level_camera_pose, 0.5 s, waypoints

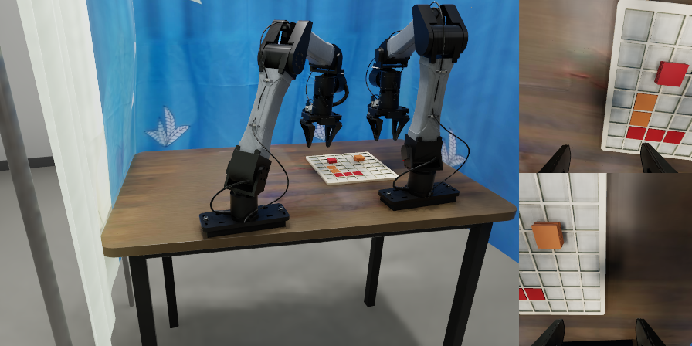R 384 385 1178, 2 100 -8, 98 -1 19, 59. L 175 393 1142, -5 100 -7, 96 6 28, 59. Camera 482, 0 39 92, 100 0 0
R596596544502600492598499519059 L544598536495600493596506528059

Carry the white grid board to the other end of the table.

R595592547501600499598499521060 L545591537499600499598501522060
